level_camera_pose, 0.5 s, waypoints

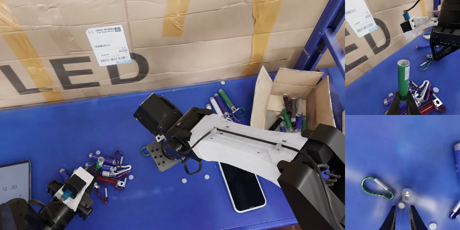R -9 731 296, -14 96 26, 86 -1 51, 21. L -168 680 233, 51 16 85, 79 29 -53, 12. Camera 748, 0 88 48, 100 0 0
R498683324486596526586499551021 L458670308551516585579529447012

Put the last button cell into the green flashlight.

R497684324485595526585499552021 L458670308551516585579529447000
